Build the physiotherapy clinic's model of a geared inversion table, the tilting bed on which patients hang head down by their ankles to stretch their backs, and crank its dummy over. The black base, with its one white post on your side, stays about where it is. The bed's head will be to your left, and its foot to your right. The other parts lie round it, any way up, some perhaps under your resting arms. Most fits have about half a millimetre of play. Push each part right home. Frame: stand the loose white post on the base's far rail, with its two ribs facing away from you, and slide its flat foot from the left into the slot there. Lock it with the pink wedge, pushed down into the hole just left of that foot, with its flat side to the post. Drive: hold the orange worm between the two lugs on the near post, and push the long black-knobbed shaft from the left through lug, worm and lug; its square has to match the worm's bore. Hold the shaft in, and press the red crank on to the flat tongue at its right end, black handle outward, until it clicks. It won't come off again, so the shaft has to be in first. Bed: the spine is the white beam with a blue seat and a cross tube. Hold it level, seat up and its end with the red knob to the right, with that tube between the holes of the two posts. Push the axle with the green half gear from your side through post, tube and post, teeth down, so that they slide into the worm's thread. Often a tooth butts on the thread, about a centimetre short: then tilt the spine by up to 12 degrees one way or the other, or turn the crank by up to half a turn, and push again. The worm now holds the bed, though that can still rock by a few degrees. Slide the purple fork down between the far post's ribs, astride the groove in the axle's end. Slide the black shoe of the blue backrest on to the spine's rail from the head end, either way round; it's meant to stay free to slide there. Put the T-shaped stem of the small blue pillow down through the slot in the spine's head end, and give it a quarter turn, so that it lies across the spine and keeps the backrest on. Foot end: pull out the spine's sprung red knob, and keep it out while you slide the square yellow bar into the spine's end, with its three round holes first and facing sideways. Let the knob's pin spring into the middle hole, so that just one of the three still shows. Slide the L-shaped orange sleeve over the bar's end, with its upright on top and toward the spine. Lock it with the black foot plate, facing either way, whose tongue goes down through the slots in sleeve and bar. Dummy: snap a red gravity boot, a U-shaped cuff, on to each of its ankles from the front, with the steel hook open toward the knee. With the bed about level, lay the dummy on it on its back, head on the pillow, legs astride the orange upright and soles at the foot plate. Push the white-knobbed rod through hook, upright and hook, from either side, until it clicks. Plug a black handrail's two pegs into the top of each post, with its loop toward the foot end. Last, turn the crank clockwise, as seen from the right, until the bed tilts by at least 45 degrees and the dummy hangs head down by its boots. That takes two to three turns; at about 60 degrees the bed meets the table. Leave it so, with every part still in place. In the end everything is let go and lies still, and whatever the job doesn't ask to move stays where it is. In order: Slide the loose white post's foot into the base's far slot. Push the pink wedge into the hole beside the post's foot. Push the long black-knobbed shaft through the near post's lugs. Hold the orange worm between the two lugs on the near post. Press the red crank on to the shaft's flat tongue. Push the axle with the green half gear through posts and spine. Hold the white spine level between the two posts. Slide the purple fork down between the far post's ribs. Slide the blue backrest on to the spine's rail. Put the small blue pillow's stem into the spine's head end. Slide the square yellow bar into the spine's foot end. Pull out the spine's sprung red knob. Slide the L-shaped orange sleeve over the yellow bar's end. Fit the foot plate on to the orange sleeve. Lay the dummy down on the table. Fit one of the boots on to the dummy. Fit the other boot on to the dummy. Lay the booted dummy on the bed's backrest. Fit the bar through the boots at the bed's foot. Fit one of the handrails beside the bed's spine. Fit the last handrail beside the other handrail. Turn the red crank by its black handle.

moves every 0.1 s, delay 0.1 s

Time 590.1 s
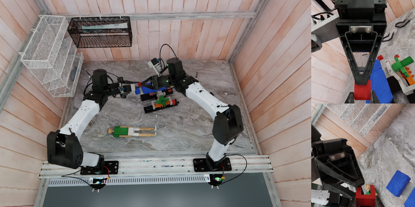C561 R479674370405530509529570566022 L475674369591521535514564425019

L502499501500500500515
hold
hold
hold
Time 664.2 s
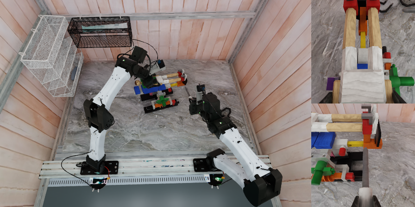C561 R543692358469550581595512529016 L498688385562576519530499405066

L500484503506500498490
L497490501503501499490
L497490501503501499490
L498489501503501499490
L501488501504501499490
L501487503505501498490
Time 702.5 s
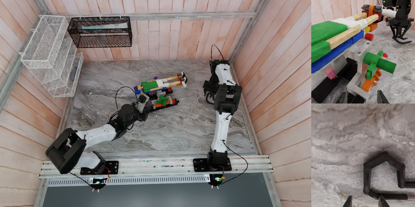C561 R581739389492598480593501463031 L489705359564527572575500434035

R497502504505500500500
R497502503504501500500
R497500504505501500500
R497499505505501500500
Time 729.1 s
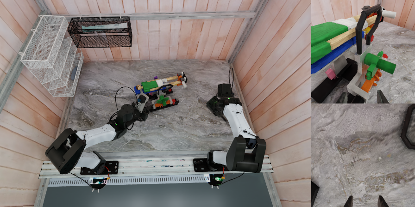C561 R580720358501593536567526431030 L489705359564527572575500434035

R551511485472487495500
R548513489476488498500
R546514491479489500500
R540514491483490502500
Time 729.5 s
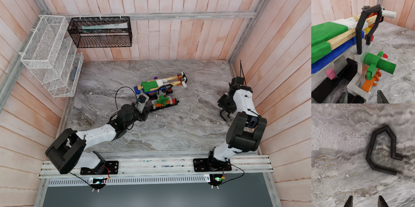C561 R598725359504599514574507433030 L489705359564527572575500434035

R535513492486491503500
R527510490488492503500
R521508491490494503500
R510505494493496502500
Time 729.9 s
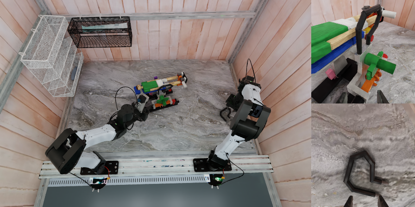C561 R611730360502600504578501437030 L489705359564527572575500434035

R503502496497497501500
R498500495497499501500
R498498495
R497498493497500501500
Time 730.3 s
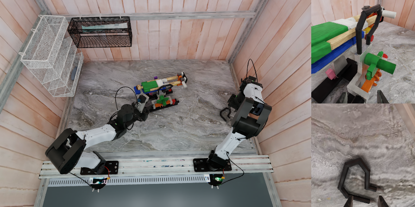C561 R613732361502600503580501439030 L489705359564527572575500434035

R497498493497500501500
R496498493497500502500
R496498492496500502500
R496498492496500502500
R496498492496500502500
R496498493497500501500
R496498493497501501500
R497498493497501502500
R497498492496501502500
R496498492496501502500
R494501489495501503500
R493504486494502504500
R492506484493503505500
R491508481492503506500
R493511485494503505500
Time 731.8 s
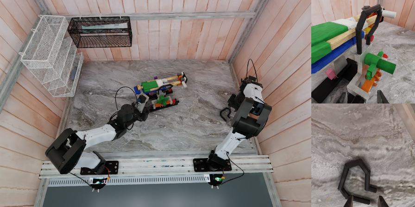C561 R613732361502600503580501440030 L489705359564527572575500434035

R495514489496503504500
R495515491496502503500
R495515491497502503500
R495515491496502503500
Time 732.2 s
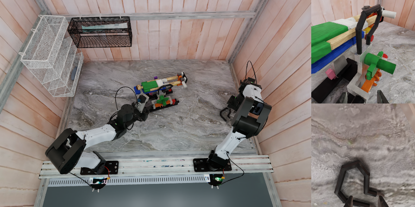C561 R613735361501600502580500440030 L489705359564527572575500434035

R494515490496502503500
R494515491496502503500
R493515490496502503500
R493515490496502503500
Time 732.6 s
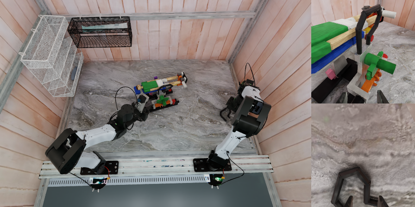C561 R613739361502600503580500440030 L489705359564527572575500434035

R493515490496502504500
R493511491496502504500
R493507491496502504500
R493504490496502503500
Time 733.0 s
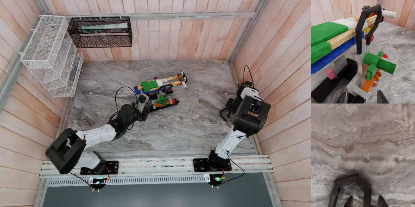C561 R613742361502600503580501440030 L489705359564527572575500434035

R493503489495502503500
R494502491496501502500
R495501493496500502500
R495501493496500502500
R495501492496500502500
R495501491496500502500
R495501491496501502500
R495501491495501502500
R494501490495501502500
R495501490495501502500
R495501490496501502500
R495501491496501502500
R495501490495501502500
R495501490495501502500
R495501490495501503500
R495501490495501502500
R494502485494502503500
R492503481492502504500
R493503481492502504500
R491503482492502504500
R491503483492502504500
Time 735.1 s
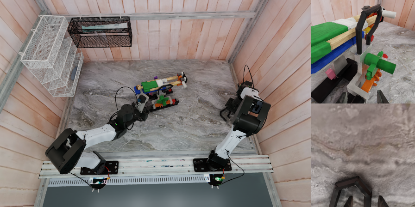C561 R614742361502600504580501440030 L489705359564527572575500434035

R492503483492502504500
R493502489495501503500
R495501494497500502500
R495501494497500502500
R495501494497500502500
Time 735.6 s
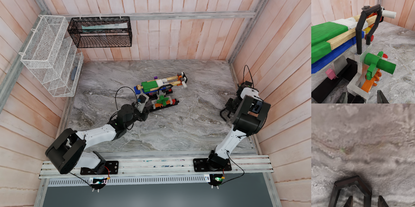C561 R613743361502600503580501440030 L489705359564527572575500434035

R495501492496500502500
R494501491496500502500
R494501491496500502500
R494501490495501502500
R495501490495501502500
R495501489495501502500
R495501490495501502500
R495501490495501502500
R495501490495501502500
R495501490496501502500
R495501490496501502500
R492503483492501504500
R488505475488502506500
R488505475489502506500
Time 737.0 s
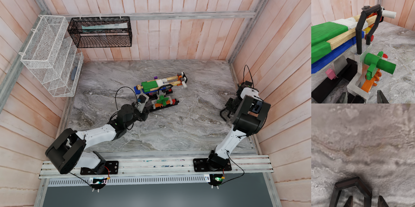C561 R613743361502600503580501440030 L489705359564527572575500434035

R490504479490502505500
R494500489495501502500
R496497496498500501500
R497497497
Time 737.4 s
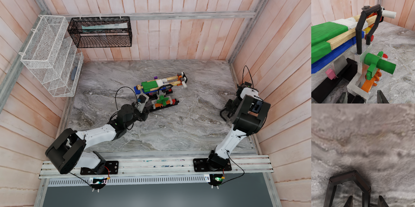C561 R612743359499600499580500440030 L489705359564527572575500434035

R498497496
R498497496
R498497496
R498497496
R498497496
R498497496
R498497497
R498497498
R499498499
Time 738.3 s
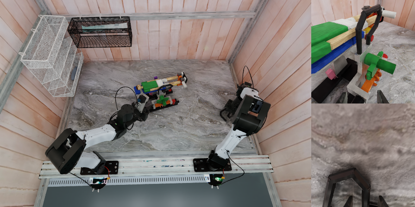C561 R612743358499600498580500440030 L489705359564527572575500434035

hold
hold
hold
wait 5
R500499501501500500470
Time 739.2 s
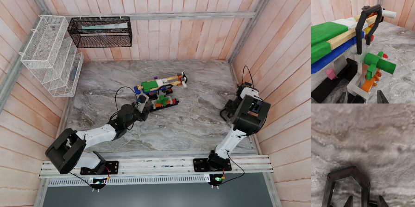C561 R612743358498600497580499439030 L489705359564527572575500434035

R500499501501500500470
R500499501501500500488
R500499500501500500493
R500499500501500500493
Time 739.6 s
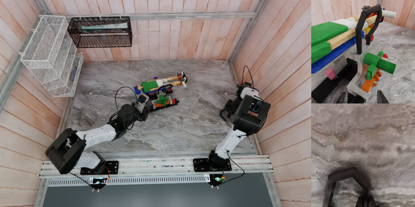C561 R612743358498600497579499439008 L489705359564527572575500434035

R500499500501500500493
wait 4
R500485501501499499493 L503488503501502500500
R500472502 L505476507501504499500
R494458504503499500493 L509462511501506498500
R489450506505501502493 L513452512501508497500
R470451506510502505493 L515451515498509498500
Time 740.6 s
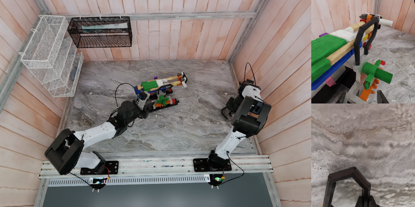C561 R612735359500600500579500439008 L491697361567525570573499432035

R455456507514504507493 L518456515493510498500
R443457509518504509493 L518457516492511499504
R438458510520505511493 L518462516491511500500
R439459513522505512493 L517468515490512501505
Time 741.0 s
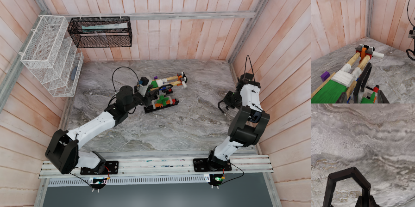C561 R600719362497599517579513439008 L497676367574519565567496426037

R440460516523505512493 L516469514490512501500
R442459521526503512493 L516471514491512500500
R443456526528502512493 L515473514492512500500
R445454531529500513493 L514479514493511502500
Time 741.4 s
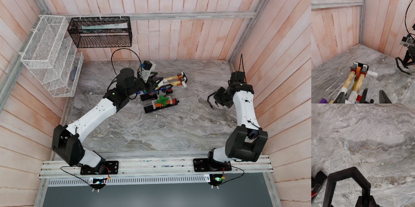C561 R580706364488591539576534444008 L502660373580519556559492419040

R446451534530499513493 L513483514495511503500
R451449537531498511493 L512488512495510503500
R454447538532498510493 L510493510496509503500
R454443538533497510493 L508499509496508503500
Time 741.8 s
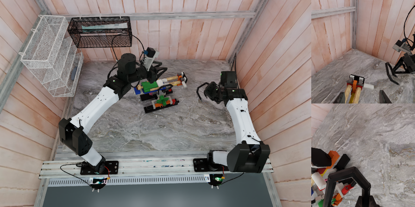C561 R563692371477576561573555459008 L507650378585519549551490415040

R453440538534496510493 L506502508497507503500
R453440538533495510493 L504504505497505502500
R453441538533494509493 L502506502498503501500
R456436535534494509493 L501506501
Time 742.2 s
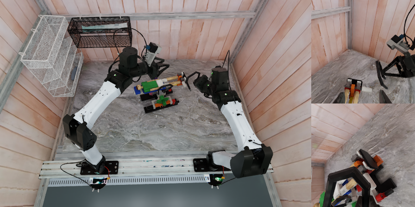C561 R547678378465554577569570482008 L509648380588520544546489412040

R457432533534495509493 L500505502
R462437528532495507493 L500506502
R466440524530496505493 L500506502
R473445519527497504493 L500506503
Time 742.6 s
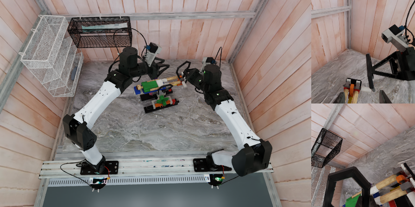C561 R533665385456531584565576506008 L509648380588520543546489412040

R478448516525498504493 L500506503
R488469512516499502493 L500506503
R496489510508501500493 L500505503
R499495508505501500493 L500506503
